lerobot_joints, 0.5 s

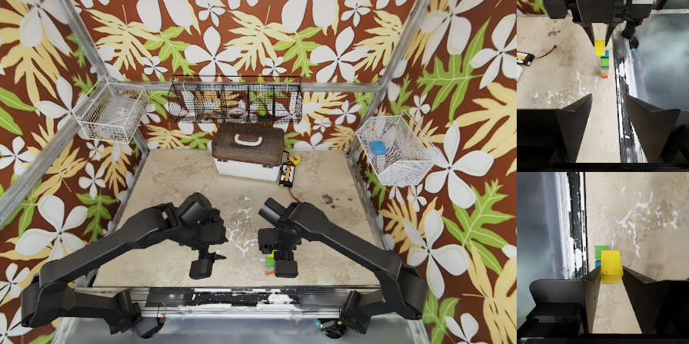R joints -5 88 82 -75 -7 -36, 162 -124 180, 0 19 -98, 100 -1 0, 26. L joints 1 83 84 -59 20 29, 149 44 238, -1 -60 -80, -100 1 0, 47. Camera -76 -59 881, 63 0 -78, 0 -100 0
{"right_j1.pos": -5.5, "right_j2.pos": 87.9, "right_j3.pos": 81.9, "right_j4.pos": -75.3, "right_j5.pos": -6.5, "right_j6.pos": -35.9, "right_grip.pos": 31, "left_j1.pos": 0.9, "left_j2.pos": 83.4, "left_j3.pos": 83.7, "left_j4.pos": -58.6, "left_j5.pos": 19.8, "left_j6.pos": 28.8, "left_grip.pos": 54}

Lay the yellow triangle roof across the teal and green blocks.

{"right_j1.pos": -2.7, "right_j2.pos": 86.8, "right_j3.pos": 75.3, "right_j4.pos": -69.5, "right_j5.pos": -6.0, "right_j6.pos": -33.2, "right_grip.pos": 24, "left_j1.pos": 0.9, "left_j2.pos": 83.4, "left_j3.pos": 83.7, "left_j4.pos": -58.6, "left_j5.pos": 19.8, "left_j6.pos": 28.8, "left_grip.pos": 54}
